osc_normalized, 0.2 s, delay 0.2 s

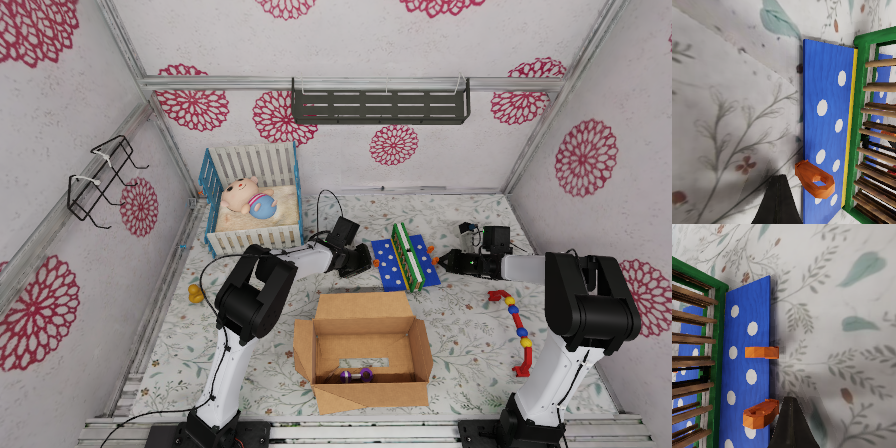R 443 -261 18, 54 48 -69, 13 -86 -49, 0. L 431 -35 14, 28 -58 -77, 7 -79 61, 0. Camera -57 52 803, 64 1 -77, -1 -100 -1

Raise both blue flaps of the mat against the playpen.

[-0.003, 0.017, 0.036, 0.001, 0.005, -0.001, 1.00, 0.007, -0.023, 0.036, 0.002, -0.003, 0.010, 1.00]
